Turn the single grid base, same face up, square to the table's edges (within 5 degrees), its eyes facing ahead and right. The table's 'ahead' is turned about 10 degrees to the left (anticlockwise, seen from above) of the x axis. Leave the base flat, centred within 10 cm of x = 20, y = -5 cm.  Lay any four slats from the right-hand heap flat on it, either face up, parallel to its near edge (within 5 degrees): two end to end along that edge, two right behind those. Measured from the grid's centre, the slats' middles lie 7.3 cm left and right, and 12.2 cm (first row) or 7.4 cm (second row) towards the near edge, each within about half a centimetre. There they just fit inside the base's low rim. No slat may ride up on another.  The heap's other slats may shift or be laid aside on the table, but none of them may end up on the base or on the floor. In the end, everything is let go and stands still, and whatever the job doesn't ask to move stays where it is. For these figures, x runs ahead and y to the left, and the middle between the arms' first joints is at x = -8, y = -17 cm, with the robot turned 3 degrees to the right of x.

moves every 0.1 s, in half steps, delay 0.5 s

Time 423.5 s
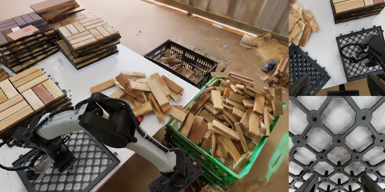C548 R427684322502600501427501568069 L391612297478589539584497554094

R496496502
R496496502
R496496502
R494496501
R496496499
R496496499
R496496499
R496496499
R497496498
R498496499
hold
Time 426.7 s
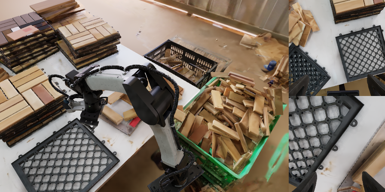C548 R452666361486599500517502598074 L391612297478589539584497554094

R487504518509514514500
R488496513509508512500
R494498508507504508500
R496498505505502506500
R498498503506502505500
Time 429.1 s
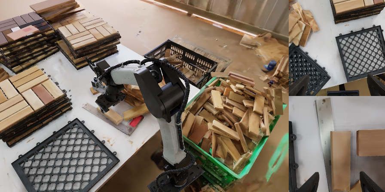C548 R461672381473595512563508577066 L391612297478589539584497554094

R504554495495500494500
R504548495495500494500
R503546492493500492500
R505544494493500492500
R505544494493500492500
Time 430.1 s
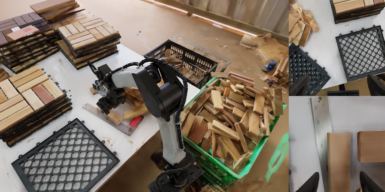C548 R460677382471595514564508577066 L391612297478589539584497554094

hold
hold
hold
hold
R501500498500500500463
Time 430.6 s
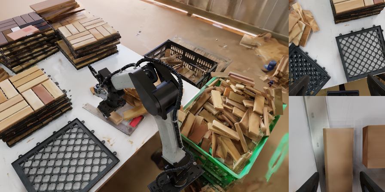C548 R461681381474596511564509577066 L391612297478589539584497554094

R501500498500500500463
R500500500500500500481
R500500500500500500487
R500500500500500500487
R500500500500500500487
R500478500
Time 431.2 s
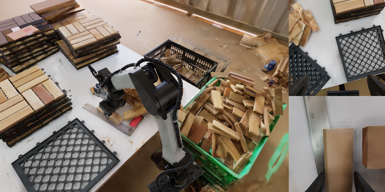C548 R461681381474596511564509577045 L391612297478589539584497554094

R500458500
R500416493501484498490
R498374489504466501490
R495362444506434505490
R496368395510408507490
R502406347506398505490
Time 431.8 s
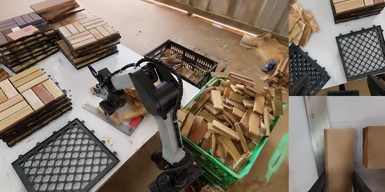C548 R461681381474596511564509577042 L391612297478589539584497554094

R502444317503394502490
R509476304500396500490
R512484314500398500490
R508480323502404504490
R505478326502410507490
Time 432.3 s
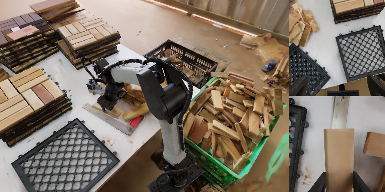C548 R460666375471595507539505592042 L391612297478589539584497554094

R507496338502406507490
R512512351504400505490
R511534398502420504490
R506544439501442506490
R496528475500468507490
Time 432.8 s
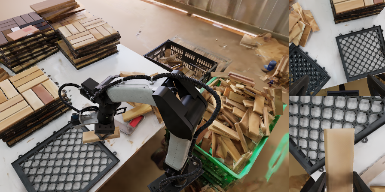C548 R460665339474596489474504596042 L391612297478589539584497554094

R490510490498482509490
R488494493498490509490
R493490492497494508490
R497490490496496505490
R499490492
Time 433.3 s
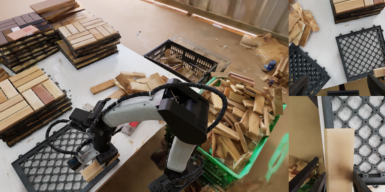C548 R463672317484596479430503571042 L391612297478589539584497554094

R499490492
R499490494
R498490496
R498492499
R498492499
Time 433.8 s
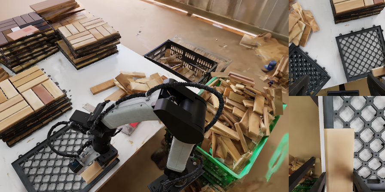C548 R462673317482596479426501567042 L391612297478589539584497554094

R498492499
R498496499
hold
hold
hold
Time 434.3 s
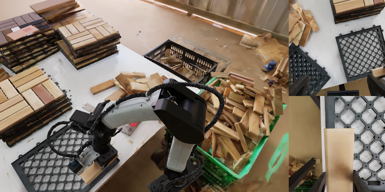C548 R462673316481596477425501567042 L391612297478589539584497554094

hold
R498506496501502498490
R494512491504502498490
R493516492
R496522499504506498490
R500528507502506497490
R503534510504506495490
R503534510504506495490
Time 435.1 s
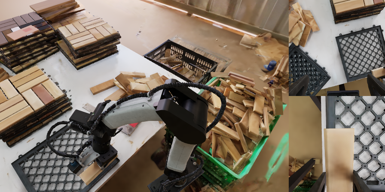C548 R462672315481595477425501566042 L391612297478589539584497554094

R503534510504506495490
R503534510502506494490
R503532510502506494490
R503528510502504494490
R504526508502504494490
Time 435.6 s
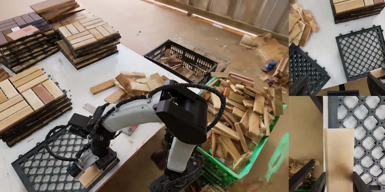C548 R461673313480595477424500565042 L391612297478589539584497554094

R504524508502504494490
R506524509503504492490
R506524509503504492490
R506520509502504494490
R504510508502504497490
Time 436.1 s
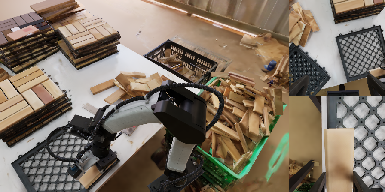C548 R461675313479595477425499566042 L391612297478589539584497554094

R501504506
R502502504
R503502502
hold
hold
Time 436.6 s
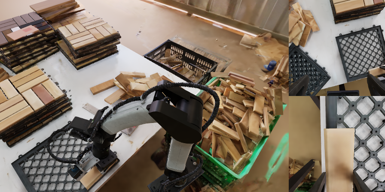C548 R461678314481596478425501566042 L391612297478589539584497554094

hold
R502500501
R500500503500502500490
hold
hold
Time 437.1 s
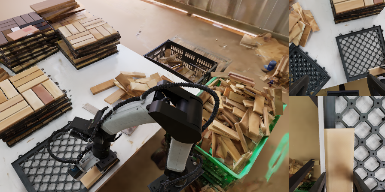C548 R461678314481596479426500567042 L391612297478589539584497554094

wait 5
R499498502500500500524
R499498502500500500524
R499498502500500500517
hold
R497478500
R497460500
R503420512504510495500
R508384526506518492500
R534386571510528487500
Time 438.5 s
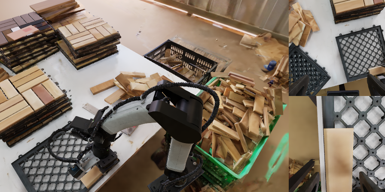C548 R461678315481596479426500567065 L391612297478589539584497554094

R565410606509534482500
R596450632508536473500
R602470634509532472500
R594474631510524473500
R588478633509522474500
R585484634508520473500
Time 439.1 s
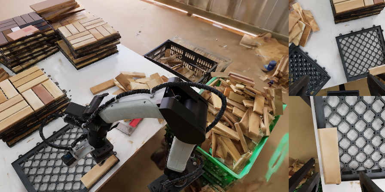C548 R460665322480597484434499575065 L391612297478589539584497554094

R586486635506518475500
R581500626506518475500
R576512619508522473500
R556532579505516476500
R537542548503508482500
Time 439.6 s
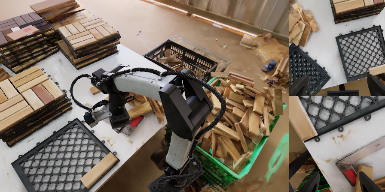C548 R476660353489599494460501591065 L391612297478589539584497554094

R518526523503502490500
R506514512502498494500
R503508502
R504506498
R504504498
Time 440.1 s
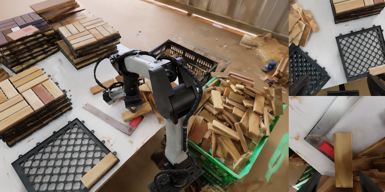C548 R490663377502600499478501598065 L391612297478589539584497554094

R504504498
R504504498
R502504497
hold
hold
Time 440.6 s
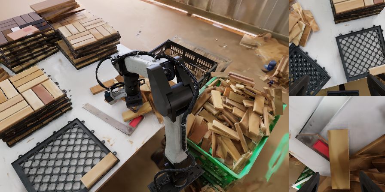C548 R491665379504600500479500598065 L391612297478589539584497554094

hold
R507510500499496502500
R512522501499494502500
R510532503500494503500
R508536509502494504500
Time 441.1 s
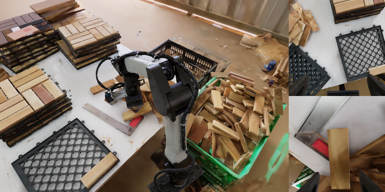C548 R491666379505600500479501598065 L391612297478589539584497554094

R502532511504496505500
R497530510504498505500
R494524508
R494520508
R494516508
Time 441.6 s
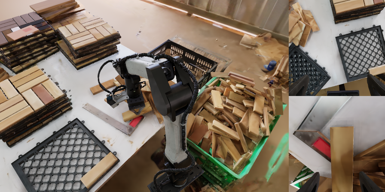C548 R493669378506600499476502597065 L391612297478589539584497554094

R495514506
R495510504
R496506502
R496504502
R497504500
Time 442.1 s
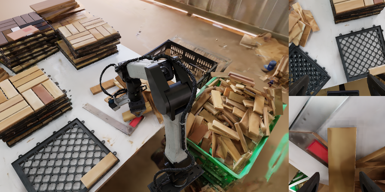C548 R494674379506600500474502597065 L391612297478589539584497554094

hold
hold
hold
hold
hold
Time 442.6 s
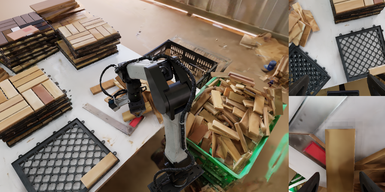C548 R494675380505600501474501596065 L391612297478589539584497554094

hold
hold
R498498499499500502465
R498498499499500502465
R498498499499500502482
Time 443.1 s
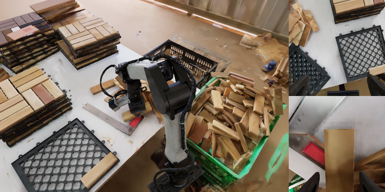C548 R494676380505600501474500597065 L391612297478589539584497554094

R500498500500500500487
R500498500500500500487
R500498500500500500487
R498478499
R496458499
R489414492498496503490
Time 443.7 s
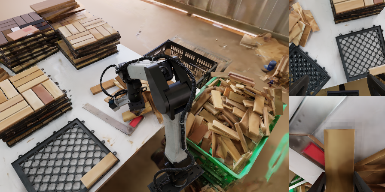C548 R493676380504600501474500597044 L391612297478589539584497554094

R482372487498490506490
R460376443496482512490
R443396392493476512490
R426436349489472512490
R421468336486474512490
R427492338484482511490
R427496348486486512490
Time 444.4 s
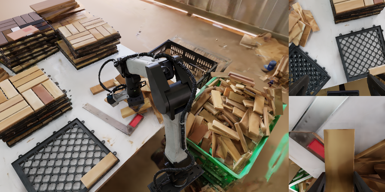C548 R492667381503600500473501596044 L391612297478589539584497554094

R421492356491488516490
R413490362493488520490
R408490366495490524490
R404492368495490524490
R402492367494490525490
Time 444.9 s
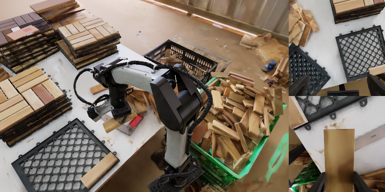C548 R476660354497600494453504588044 L391612297478589539584497554094

R401492366492490524490
R398498366490492523490
R392504367490494520490
R388514373489490524490
R386522379488488529490
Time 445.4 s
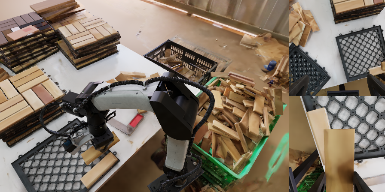C548 R461662325493599487439506579044 L391612297478589539584497554094

R407534410490490527490
R424538441491494526490
R441516468493500522490
R459502482494502518490
R472496484496502512490
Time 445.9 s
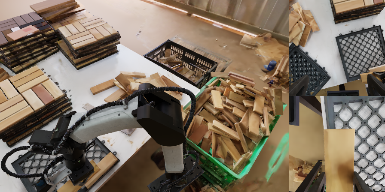C548 R447667299489598481429506570044 L391612297478589539584497554094

R479494484496500509490
R484496485497500508490
R485496486497500508490
R488496489498500506490
R493498492
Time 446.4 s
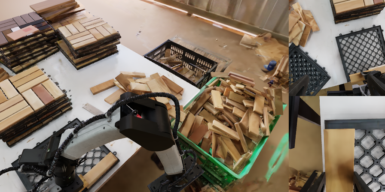C548 R438674291483596478426502568044 L391612297478589539584497554094

R495500496
R498500499
hold
hold
hold
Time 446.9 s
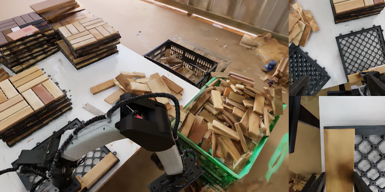C548 R436673290480595477426501568044 L391612297478589539584497554094

R500504497
R498508493
R498512493
R498514496
R499516502
R500518503
R499518504
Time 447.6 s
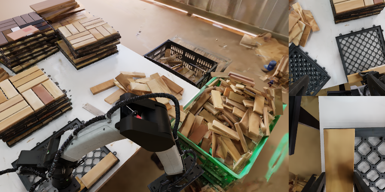C548 R436673289479595477426500568044 L391612297478589539584497554094

R499516504
R498512506
R498508506
R496504505
R495502506
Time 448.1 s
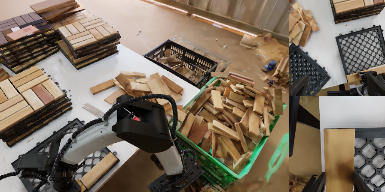C548 R436677288480595477426501567044 L391612297478589539584497554094

R496500505
R498500506
R498500506
R498500506
R499500504
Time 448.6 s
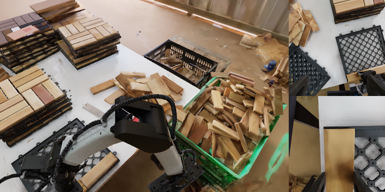C548 R437679288479595476426501567044 L391612297478589539584497554094

hold
R499500502503498500540
R499500502503498500540
R499500502503500500536
R498498503503500500512
R498476503503500500506
R498454503
R498416523505528506500
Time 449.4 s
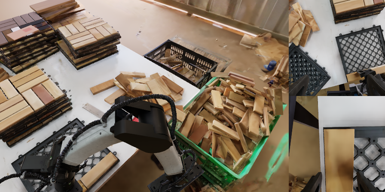C548 R437679288479595476426501567069 L391612297478589539584497554094

R501384546507554510500
R509392602511580516500
R510410650513596520500
R517450688514606518500
R524484698514608515500
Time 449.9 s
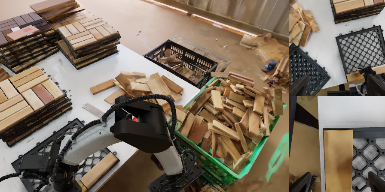C548 R436677288479595477427501568093 L391612297478589539584497554094

R517490690514606518500
R506480689516604525500
R502470691520604530500
R502468694522604531500
R506474695521606528500
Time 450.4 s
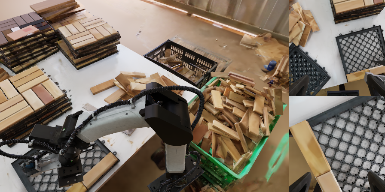C548 R437664310465594495467492594093 L391612297478589539584497554094

R508482696521606526500
R503482700521606526500
R498470703524606528500
R499462704527608530500
R506464702527608528500
